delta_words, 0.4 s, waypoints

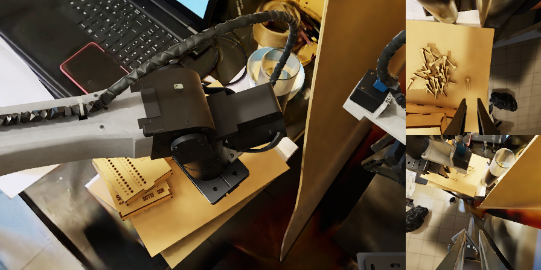R 212 527 221, -40 87 29, 58 0 82, 24. L 18 643 241, 16 98 11, 62 -1 -79, 18. Camera 748, 0 90 43, 100 0 0

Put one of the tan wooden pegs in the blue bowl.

R right 0 tipaway 0 open 1 L left 10 down 11 away 1 tipnear 1 ccw 1 tipleft 3 close 1
